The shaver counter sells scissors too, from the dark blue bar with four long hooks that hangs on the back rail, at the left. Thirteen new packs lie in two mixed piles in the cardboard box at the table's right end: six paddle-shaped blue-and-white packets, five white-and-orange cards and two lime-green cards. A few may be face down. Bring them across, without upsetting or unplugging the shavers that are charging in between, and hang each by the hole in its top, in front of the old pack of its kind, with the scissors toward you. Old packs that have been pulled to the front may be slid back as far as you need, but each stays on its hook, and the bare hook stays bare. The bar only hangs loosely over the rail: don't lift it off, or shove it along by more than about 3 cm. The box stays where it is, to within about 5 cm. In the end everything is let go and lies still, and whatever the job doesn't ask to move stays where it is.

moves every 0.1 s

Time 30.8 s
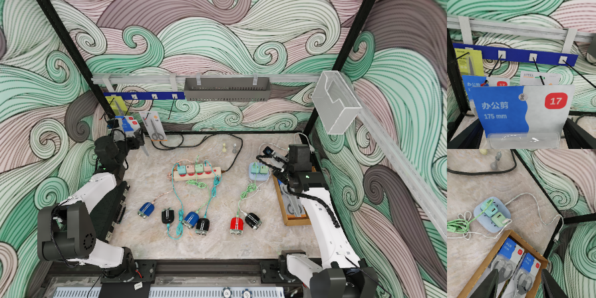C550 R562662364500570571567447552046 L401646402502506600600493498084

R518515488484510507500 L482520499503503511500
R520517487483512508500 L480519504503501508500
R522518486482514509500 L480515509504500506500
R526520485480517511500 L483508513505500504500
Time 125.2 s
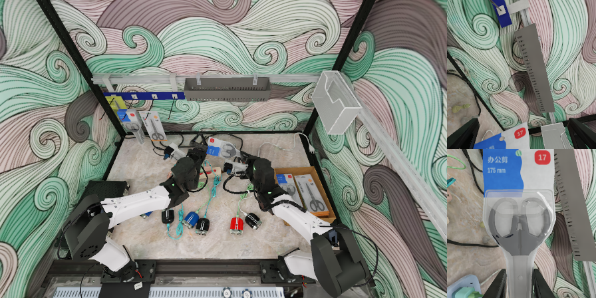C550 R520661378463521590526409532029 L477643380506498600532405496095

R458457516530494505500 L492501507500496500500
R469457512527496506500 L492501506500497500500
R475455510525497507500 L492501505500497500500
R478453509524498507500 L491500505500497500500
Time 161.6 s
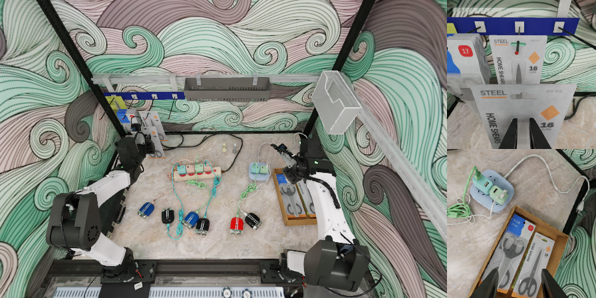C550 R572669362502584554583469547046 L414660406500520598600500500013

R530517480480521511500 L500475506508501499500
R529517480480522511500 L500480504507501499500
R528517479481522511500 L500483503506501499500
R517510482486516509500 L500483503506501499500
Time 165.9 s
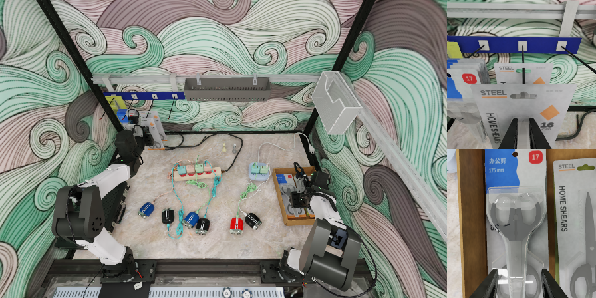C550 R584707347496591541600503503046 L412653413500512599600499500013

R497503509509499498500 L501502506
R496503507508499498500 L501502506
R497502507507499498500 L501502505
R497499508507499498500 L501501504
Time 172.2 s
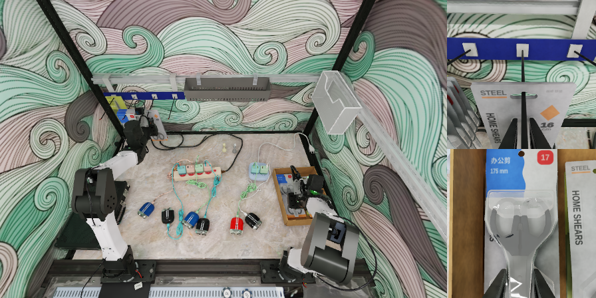C550 R582712349495589545600503505029 L412656431500511599600499500013

L500500499501500500532
L500500499501500500532
L500500491501500500520
L500501483
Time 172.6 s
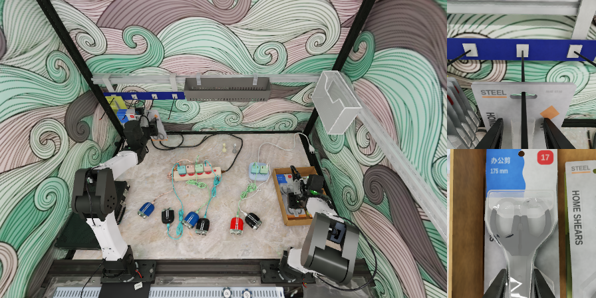C550 R582712349495589545600503505029 L412657430500511599600499500043

L498504469
L495501457
L496488465505500500500
L488490473508500500500
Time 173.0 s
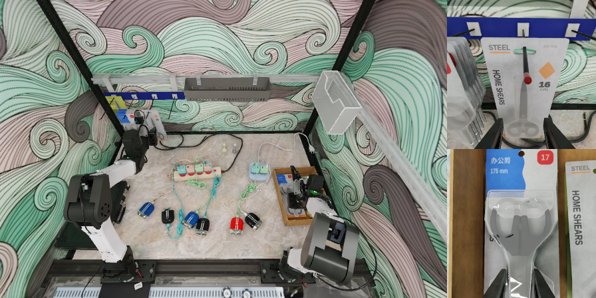C550 R582712349495589545600503505029 L412662421500516599600499500043

L481501478508500500500
L481510480505500501500
L479515486505501501500
L480511493508502501500
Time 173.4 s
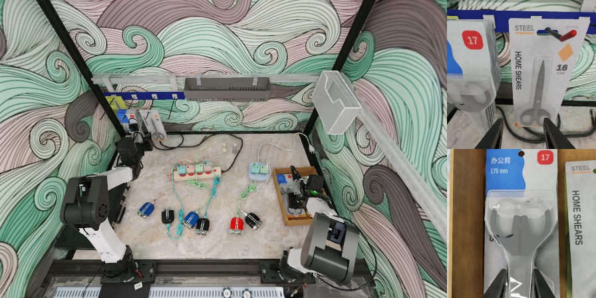C550 R582712349495589545600503505029 L406667416498513599600499502043

L476520496508502501500
L483523497504502501500
L485528497503502501500
L484525497505503501500
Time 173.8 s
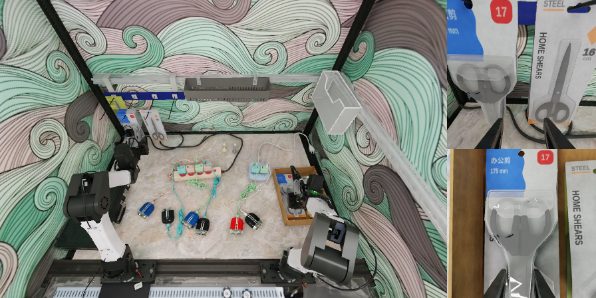C550 R582712349495589545600503505029 L398674417498507600600498502043

L479528497506503502500
L482526496503502501500
L487521497503502501500
L492513500504503502500
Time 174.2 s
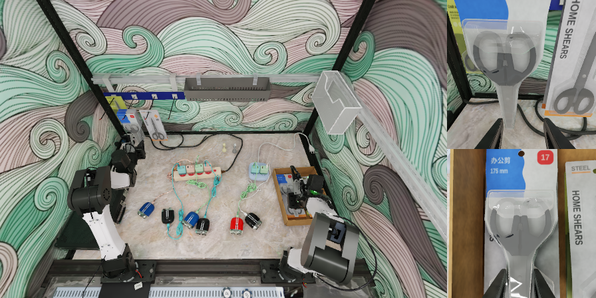C550 R582712349495589545600503505029 L391682417498506600600498502043

L491514501504503502500
L488515501503502501500
L491506501504501502500
L494500503504501502500
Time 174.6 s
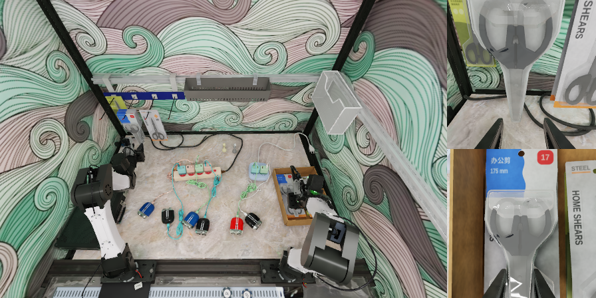C550 R582712349495589545600503505029 L388688418499505600600498501043

L496498504504502502500
L495500505503501501500
L494504504
L495506503
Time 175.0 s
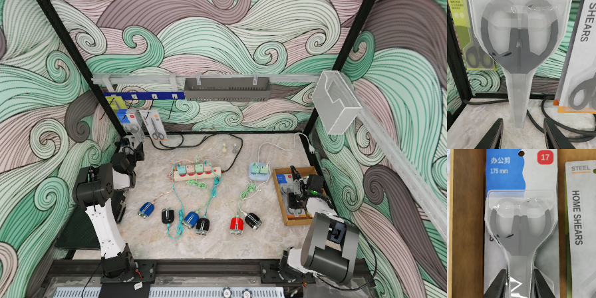C550 R582712349495589545600503505029 L387688420499502600600499501043

L496505503
L496504504
L496502502
L497502500
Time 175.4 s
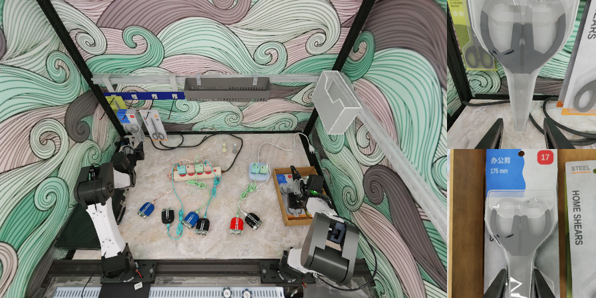C550 R582712349495589545600503505029 L386689421499502600600499501043

L498503498
L499503498
L499503499
L499503498
L498503498
L499501499
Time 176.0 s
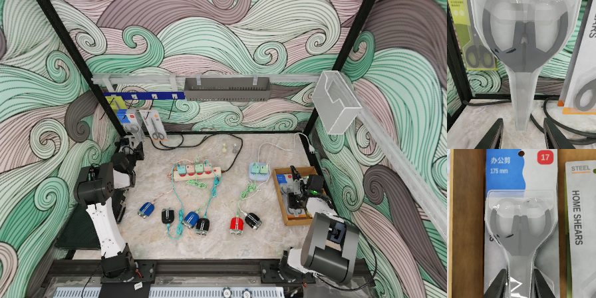C550 R582712349495589545600503505029 L386689421499501600600499501043

hold
L501502499
L501502499
L501502499
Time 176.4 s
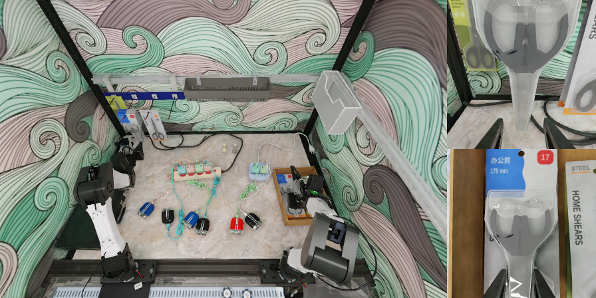C550 R582712349495589545600503505029 L386689421500501600600499500043

L501502499
L501502499
L500502503500501501500
L501502507
L500501516502501501500
L499496523505501502500
L500493520505501501500
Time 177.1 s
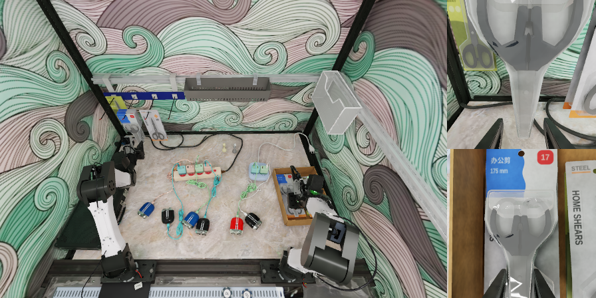C550 R582712349495589545600503505029 L385691425500500600600500500043

L502494518504501501500
L502493516504501501500
L501492517504501501500
L503493515504501501500
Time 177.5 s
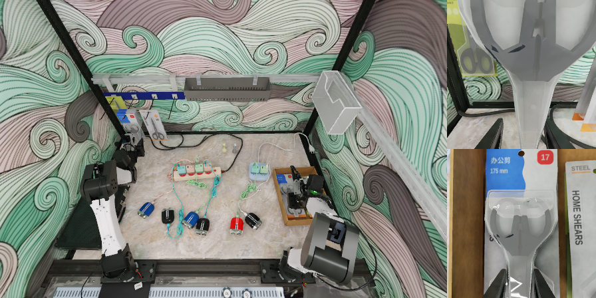C550 R582712349495589545600503505029 L384691429500497600600501500043

L504494513503501501500
L505495513503501501500
L505495513503501501500
L505495510
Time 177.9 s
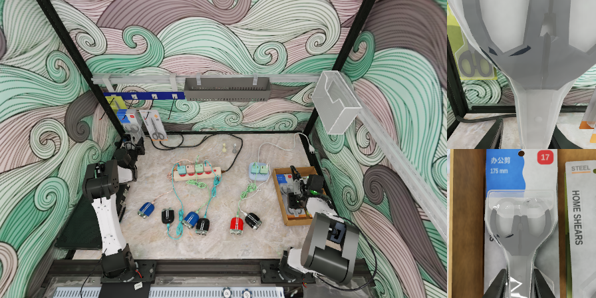C550 R582712349495589545600503505029 L383691432500495600600501500043

L506495509
L506494508
L506494507
L506495506
